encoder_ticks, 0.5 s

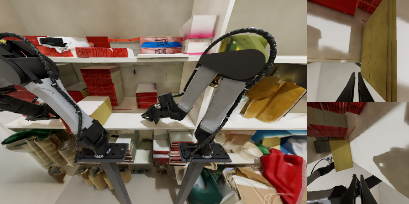R joints 49 86 14 45 -16 81, 189 61 66, 35 83 -44, -14 -42 -90, 10. L joints 81 113 84 -73 33 76, 144 533 94, 51 -25 -82, 5 -95 32, 9. Camera -247 0 413, 87 0 -49, 0 -100 0
2610,3025,2208,2557,1867,2964,10,2969,3330,3005,1218,2428,2913,9

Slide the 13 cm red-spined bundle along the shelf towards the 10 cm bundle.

2617,3010,2184,2560,1829,2954,10,2975,3341,2995,1156,2443,2930,10
